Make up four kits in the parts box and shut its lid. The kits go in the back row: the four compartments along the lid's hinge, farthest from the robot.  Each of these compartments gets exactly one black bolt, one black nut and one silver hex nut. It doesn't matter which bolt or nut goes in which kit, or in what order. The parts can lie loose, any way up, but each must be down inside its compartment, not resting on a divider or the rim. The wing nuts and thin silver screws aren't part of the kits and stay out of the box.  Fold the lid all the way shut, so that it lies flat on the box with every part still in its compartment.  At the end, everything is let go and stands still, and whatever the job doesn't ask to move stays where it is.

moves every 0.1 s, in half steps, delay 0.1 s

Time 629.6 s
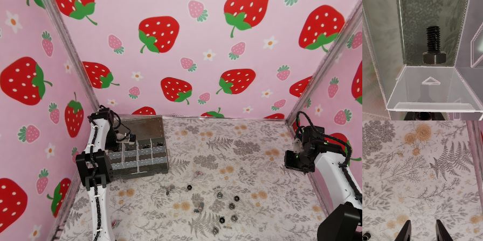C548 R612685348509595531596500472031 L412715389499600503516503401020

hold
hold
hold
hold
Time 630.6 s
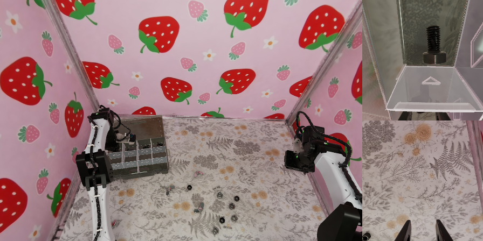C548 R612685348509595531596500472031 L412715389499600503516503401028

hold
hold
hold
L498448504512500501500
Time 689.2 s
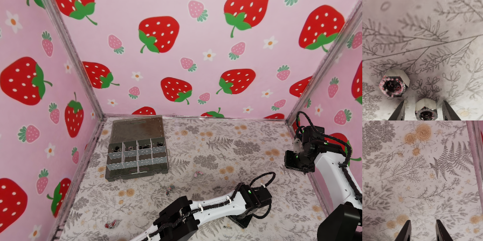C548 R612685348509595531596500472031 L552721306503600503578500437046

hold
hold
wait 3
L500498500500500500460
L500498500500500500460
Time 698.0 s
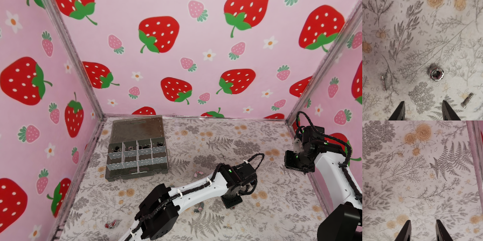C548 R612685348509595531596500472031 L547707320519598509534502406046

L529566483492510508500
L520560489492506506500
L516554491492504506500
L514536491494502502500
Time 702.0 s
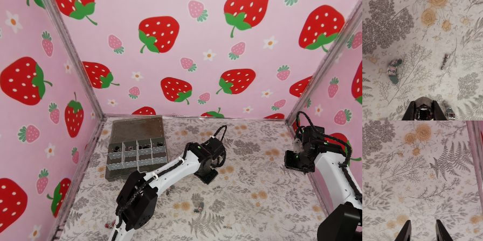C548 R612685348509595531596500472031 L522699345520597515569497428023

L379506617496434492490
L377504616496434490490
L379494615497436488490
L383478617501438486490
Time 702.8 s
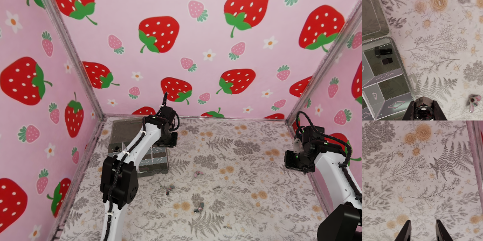C548 R612685348509595531596500472031 L481694384515595528598488488023

L417500570493460488490
L446522542490472490490
L469540523486482495490
L486562505482490497490
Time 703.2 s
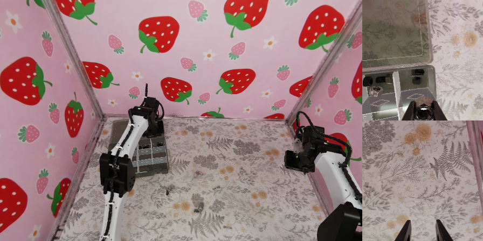C548 R612685348509595531596500472031 L467695397513595530598483509023

L496574500482496499490
L498572498484498501490
L498564500488498501490
L498540504494498498490
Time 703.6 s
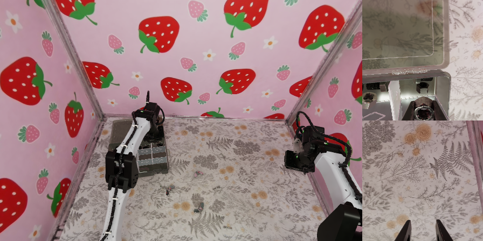C548 R612685348509595531596500472031 L466708396512597519598486513023

L496522506498498498490
L498506508
L498502508
L498498510
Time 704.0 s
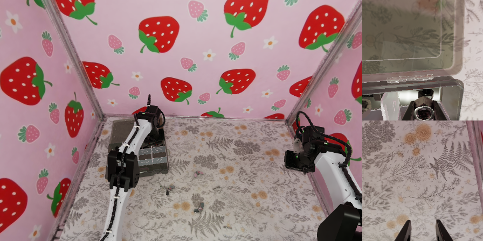C548 R612685348509595531596500472031 L466713395511598516598487513023

L498498510
L498498510
L498498508
L500498508
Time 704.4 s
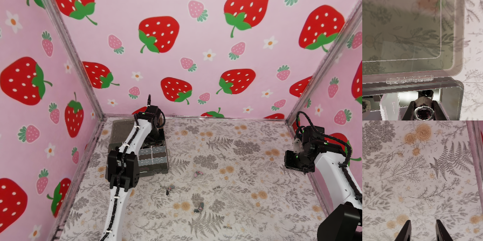C548 R612685348509595531596500472031 L467713396511598516598486513023

L500498508
L498498506
L498498504
L496498502
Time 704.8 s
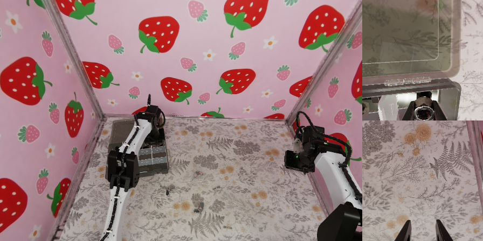C548 R612685348509595531596500472031 L467713396512598517598485513023

hold
hold
hold
hold
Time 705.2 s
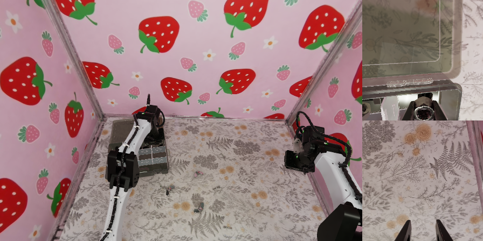C548 R612685348509595531596500472031 L466713397512598517598485514023

hold
L502500500498500500514
L500500500498500500507
L500500498498500500506
L500506490
L500508490
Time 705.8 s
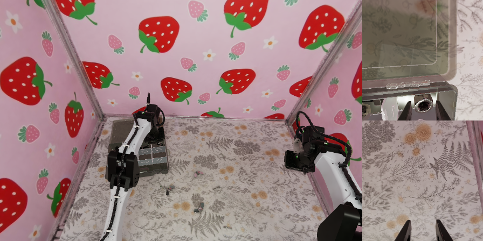C548 R612685348509595531596500472031 L467712398513597519598485514030

L500508490
L500506492
L500452498510500498500
L500396504522500495500
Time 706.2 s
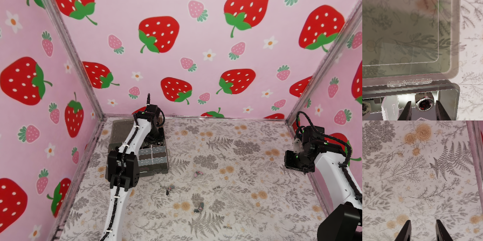C548 R612685348509595531596500472031 L466712397512598517598485514030

L500352504532500495500
L499312512542500492500
L476314503544500496500
L456336494540498500500
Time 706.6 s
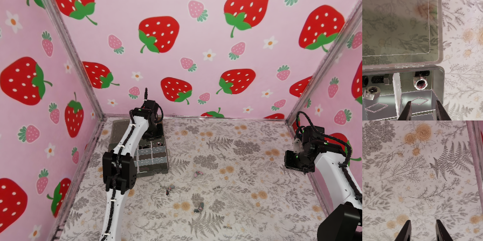C548 R612685348509595531596500472031 L466698396514596526598482513030

L415380488532496509500
L388408493531496515500
L376436495529496519506
L378450497527498523506
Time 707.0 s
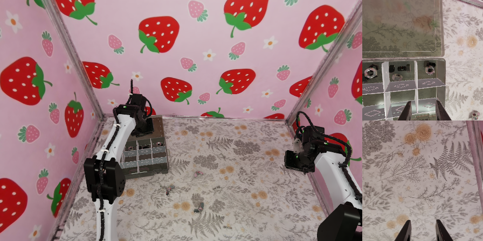C548 R612685348509595531596500472031 L454684391512593535597482514031

L410452506527502519500
L440452513525504517500
L469480521517506511500
L487512523506506510500
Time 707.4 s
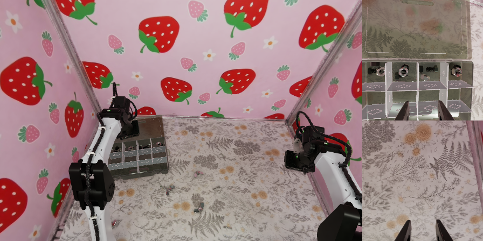C548 R612685348509595531596500472031 L439684389505592538598488516036

L495510520506504508500
L497510518504504506500
L495502516506502506500
L495494514508502506500
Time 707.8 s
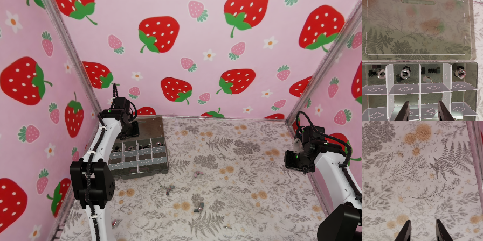C548 R612685348509595531596500472031 L439686390504593537598489515036

L497490514508502506500
L497492514508502506500
L497490512508502504500
L496492510506502504500
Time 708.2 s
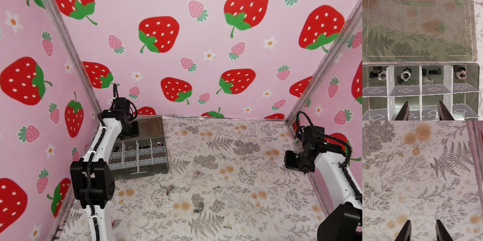C548 R612685348509595531596500472031 L439686391503592538598490515036

L498494506
L500494502
L500494500
L502494500
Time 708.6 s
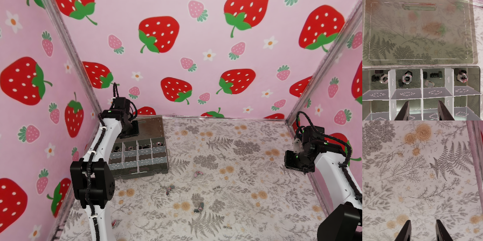C548 R612685348509595531596500472031 L438686392502592540599492514036

L502494500
L502494500
L502496500
L502496500
L502496500
L502496500
L502496500
L492498504502498500500
L482502511504498500500
L455512528510496502500
L432522545516496505500
L395540565522494507500
L371558578524496509500
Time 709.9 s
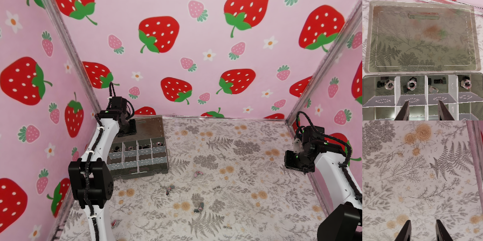C548 R612685348509595531596500472031 L433685395500589545599492515036

L362572590527498511500
L362578598529502513500
L384576593527506513500
L402568590525508511500
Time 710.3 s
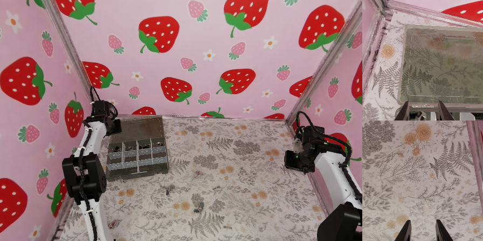C548 R612685348509595531596500472031 L410695406493584554598496519036

L431558581522508509500
L451552574518508507500
L474558557510508504500
L488566549506508500500
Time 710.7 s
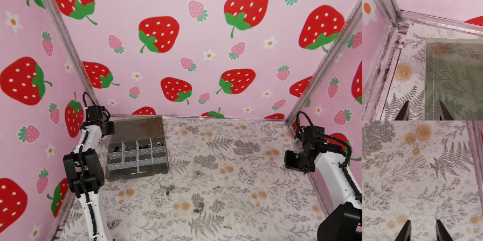C548 R612685348509595531596500472031 L398706416489579560598500518036

L494566534502506498500
L497562528
L497546522500502496500
L497534518
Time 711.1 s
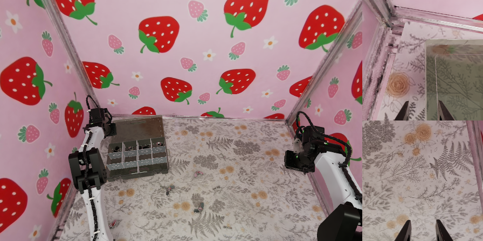C548 R612685348509595531596500472031 L397715421490580559599500516036

L497522514
L498520506
L498520504
L498522502
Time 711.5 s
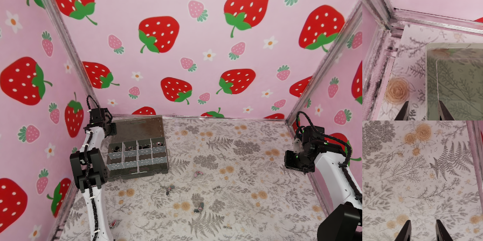C548 R612685348509595531596500472031 L397715422490579560599501516036

L500524502
L500524502
L500520502
L500512504
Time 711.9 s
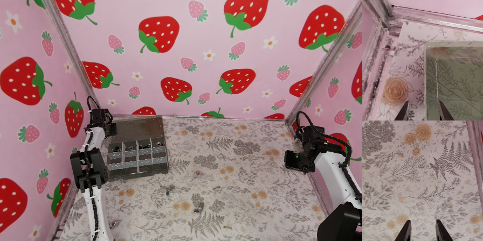C548 R612685348509595531596500472031 L397717422491580560599500515036

L500500504
hold
hold
hold
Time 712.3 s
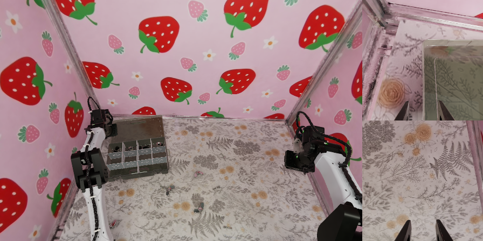C548 R612685348509595531596500472031 L397718423492580560599499515036

hold
hold
L498500500500500500494
L498502498500500500494
L498500498500500500488
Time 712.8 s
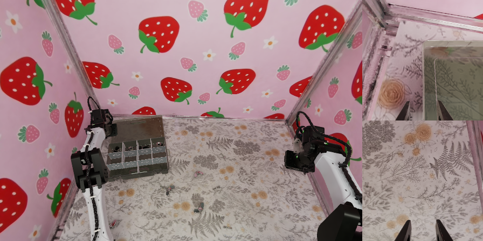C548 R612685348509595531596500472031 L397718423492579560599499515032

L498502498500500500488
L500502498500500500488
L500502498500500500489
L500504498498500500491
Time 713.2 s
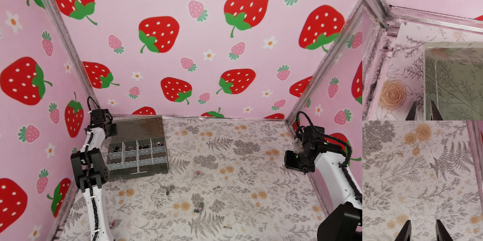C548 R612685348509595531596500472031 L397718423492579561599499515015

L502502496498500500493
L502502498498500500495
hold
hold
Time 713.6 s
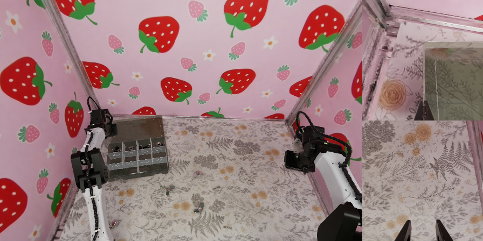C548 R612685348509595531596500472031 L397718423492579561599499515002

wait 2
L497450512516500503500
L491398528532500509500
L490378536544500510500
L488358545557500514500
L486330547573500515500
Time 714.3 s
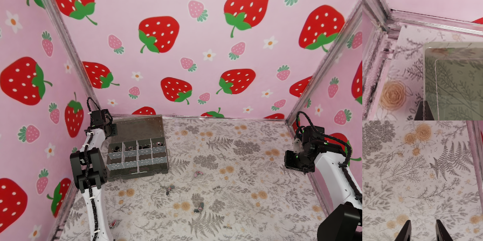C548 R612685348509595531596500472031 L397717423491576564599499515002

L486306549587500518500
L488286539599500522500
L489270530609500523500
L493268514613500523500
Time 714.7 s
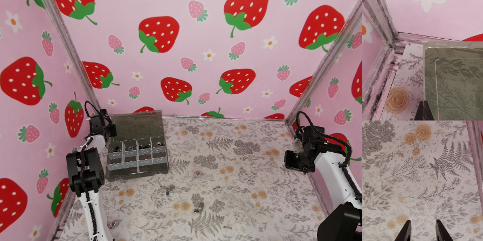C548 R612685348509595531596500472031 L397710423488559580599499515002

L496270500615502523500
L499318488603502519500
L503368480591502516500
L503392476577502515500
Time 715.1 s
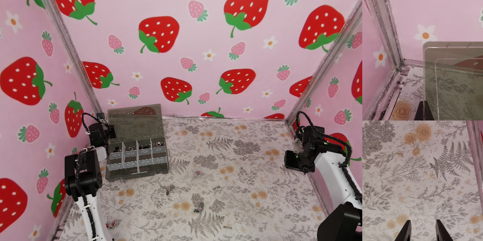C548 R612685348509595531596500472031 L397701421486528595599500515002

L505412472565502511500
L505434476550502508500
L505454480538502506500
L503474486526502503500
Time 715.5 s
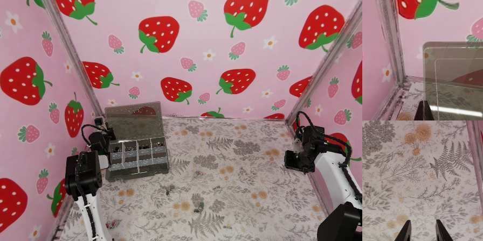C548 R612685348509595531596500472031 L397695417484506599599500516002

L503490488516502499500
L504494492510502500500
L504496494508502500500
L502498494506502500500
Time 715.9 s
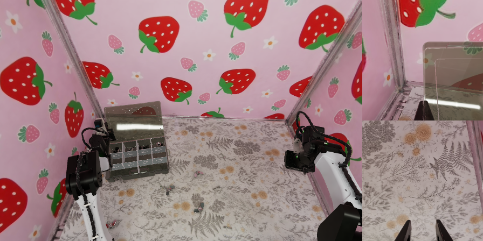C548 R612685348509595531596500472031 L398694416484500599599500516002

L502498494506502500500
L502498494
L502498496
L502498496
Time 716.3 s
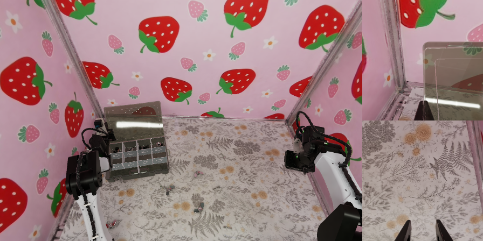C548 R612685348509595531596500472031 L398693416484499599599500516002

hold
hold
hold
hold
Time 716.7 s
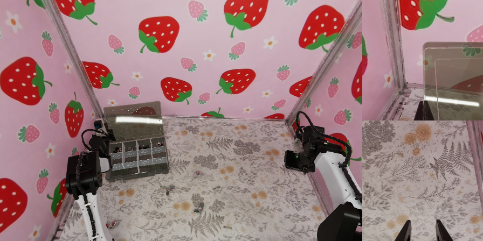C548 R612685348509595531596500472031 L398693416484497599599500516002

hold
L502502500498502498520
L502502500498502498520
L500500502500500500514
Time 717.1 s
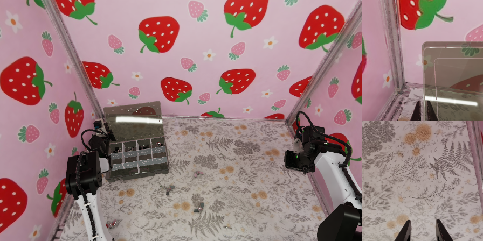C548 R612685348509595531596500472031 L398693416486497599599499514015

L498498502
L498496502
L498496502
L498458498
L496420494504496504500
L498416490490496500500
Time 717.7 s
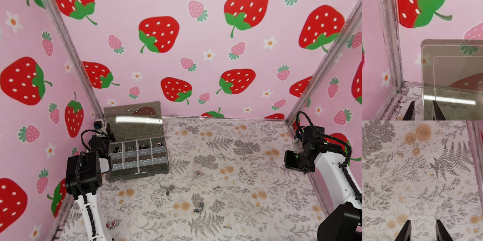C548 R612685348509595531596500472031 L398694415487498599599498513022

L499414484478496499500
L499434482456496496500
L499468478436496493500
L497532484411498488500
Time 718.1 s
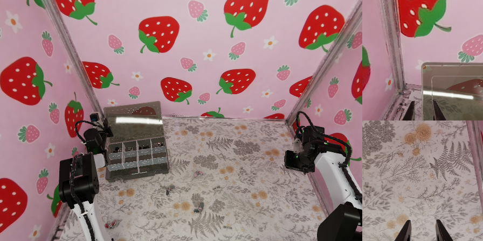C548 R612685348509595531596500472031 L398682414486509599599498514022

L497580488395498485500
L499588482391498485500
L505588472391500485500
L508592466399500486500
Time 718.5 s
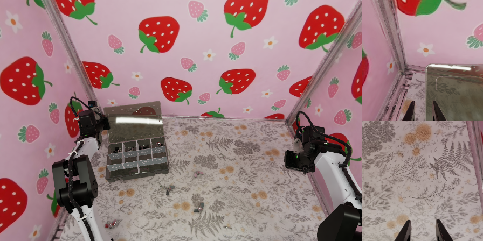C548 R612685348509595531596500472031 L396681418487545588599497516022

L512592461409502488500
L516584457428502491500
L518570459444502494500
L518550463462502496500
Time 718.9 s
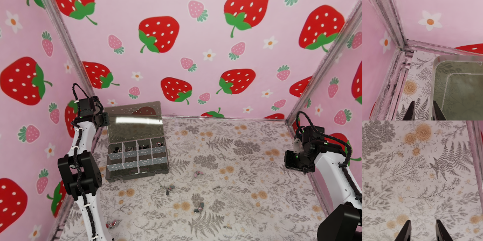C548 R612685348509595531596500472031 L395690419490573568598497517022

L515528475476502499500
L511512481486502501500
L510502490492502502500
L508498494494504502500
